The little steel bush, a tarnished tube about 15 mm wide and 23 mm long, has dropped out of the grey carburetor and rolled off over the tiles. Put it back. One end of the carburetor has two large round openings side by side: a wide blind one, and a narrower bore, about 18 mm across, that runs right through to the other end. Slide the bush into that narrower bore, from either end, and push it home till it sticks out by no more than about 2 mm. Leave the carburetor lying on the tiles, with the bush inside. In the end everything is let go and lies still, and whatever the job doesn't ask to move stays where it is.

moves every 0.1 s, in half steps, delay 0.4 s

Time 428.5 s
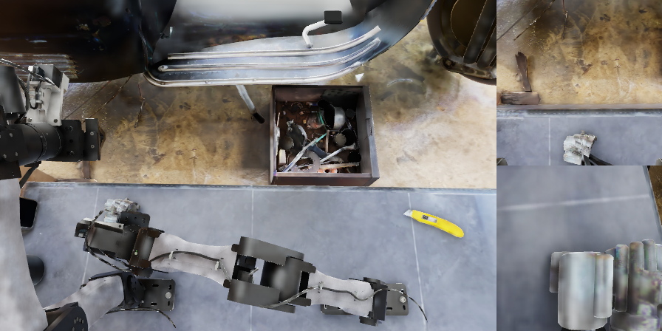C573 R420718274454580540523467592015 L419651307500588547600500499092

R501500498500500500491
R500498500500500500490
R500498500500500500494
hold
hold
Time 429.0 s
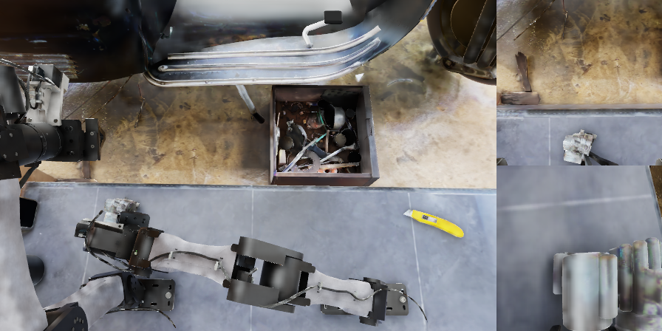C573 R420719274454580540523467592026 L419651307500588547600500499092

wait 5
R498492495501498503500
R495486492
R493470489502498505500
R492456488503498510500
R492456488504498508500
R492458488504498508500
R492456488504498508500
R491456490502498507500
R493458491502498507500
R493458491501498509500
R494460493502498507500
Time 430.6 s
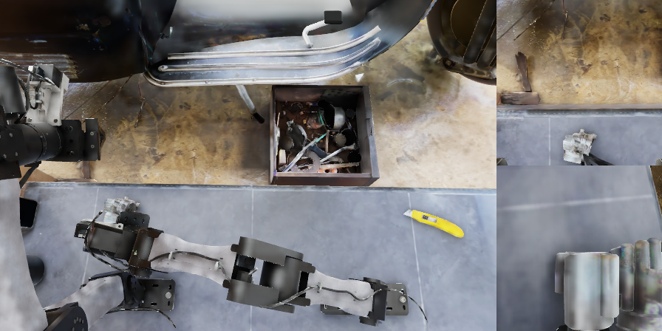C573 R420719274454580539523467592019 L419651307500588547600500499092

R496464494502498507500
R498474499
R503492503
R505508504
R507518505
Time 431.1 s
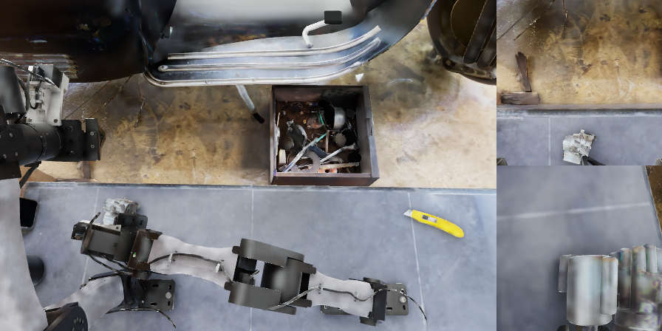C573 R419716273452579539522467592019 L419651307500588547600500499092

R507518505
R505516504
R502512501
R500508500
R499508502
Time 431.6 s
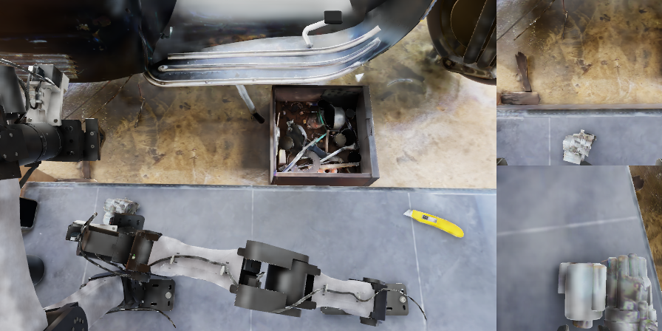C573 R418712272450577540523468592019 L419651307500588547600500499092

R499506502
R497504501
R498504499
R498506499
R498506499
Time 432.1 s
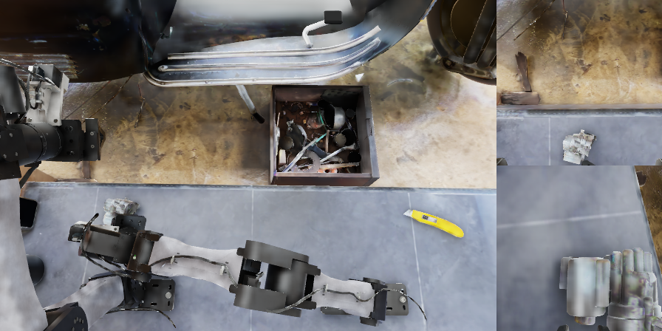C573 R419713272451578539522467592019 L419651307500588547600500499092

R500506500
R500506500
R500506500
R512506496501500503481
R523504496502500505481
R530500494502500507494
R516466497503502514500
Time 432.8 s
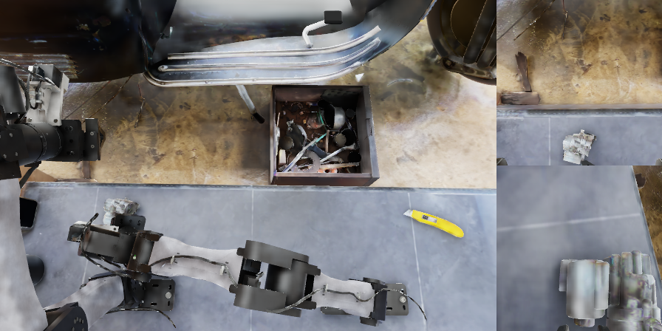C573 R419712272451577540522467592019 L419651307500588547600500499092

R499440504505502521500
R496448505505502521500
R500460506505502521500
R502468505506502519500
R500464504506502519500
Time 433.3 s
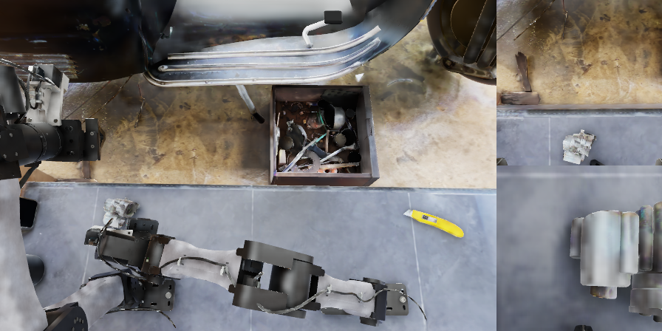C573 R425720271452579539521467592000 L419651307500588547600500499092

R491454507504502518500
R491454507503502514500
R491454507504502512500
R493456506503502510500
R493458506503502510500
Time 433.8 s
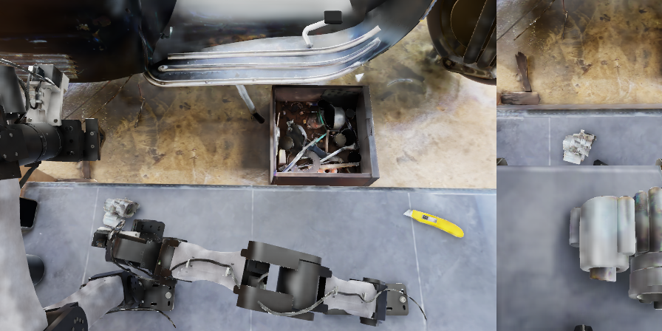C573 R427721270448575540523467592000 L419651307500588547600500499092

R495458507503502510500
R495462507504502508500
R496474505502502505500
R499490504
R500502504
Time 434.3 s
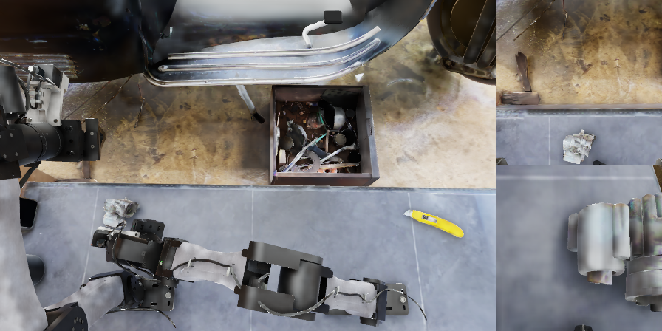C573 R426719270446574540524468591000 L419651307500588547600500499092

R502504505
R501504503
R501504503
R501504503
R499504502
